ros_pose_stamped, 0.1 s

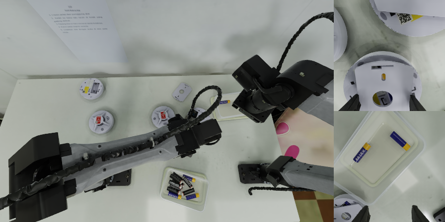R 215 -201 134, 14 -13 -98, -65 -76 1, 49. L 119 21 60, 13 -6 -99, -44 -90 0, 59. Camera 43 73 624, 33 -1 -94, -2 -100 0
right_pose: {position: {x: 0.2154, y: -0.2010, z: 0.1343}, orientation: {x: 0.934, y: -0.345, z: 0.090, w: 0.038}}
right_gripper: {position: 0.0491}
left_pose: {position: {x: 0.1186, y: 0.0206, z: 0.0598}, orientation: {x: 0.971, y: -0.227, z: 0.070, w: 0.016}}
left_gripper: {position: 0.0594}

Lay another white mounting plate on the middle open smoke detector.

right_pose: {position: {x: 0.2154, y: -0.2010, z: 0.1344}, orientation: {x: 0.933, y: -0.345, z: 0.091, w: 0.037}}
right_gripper: {position: 0.0500}
left_pose: {position: {x: 0.1194, y: 0.0238, z: 0.0508}, orientation: {x: 0.971, y: -0.230, z: 0.064, w: 0.013}}
left_gripper: {position: 0.0545}
